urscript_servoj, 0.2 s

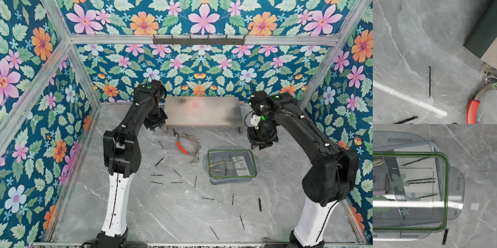R joints 16 109 105 -85 0 17, 342 -202 179, 0 0 -100, 1 -100 0, 25. L joints -12 137 134 -80 0 -43, 482 204 117, 12 -1 -99, 51 -85 7, 27. Camera -117 69 886, 63 0 -78, 0 -100 0
servoj([0.2792, 1.8995, 1.8341, -1.4867, -0.0009, 0.2918]) # right
rq_move(185) # right
servoj([-0.2128, 2.3830, 2.3430, -1.3891, 0.0029, -0.7588]) # left
rq_move(181) # left

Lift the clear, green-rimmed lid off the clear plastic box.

servoj([0.2831, 1.9056, 1.8421, -1.5061, 0.0018, 0.2977]) # right
rq_move(186) # right
servoj([-0.2192, 2.3890, 2.3488, -1.4429, 0.0082, -0.7641]) # left
rq_move(186) # left
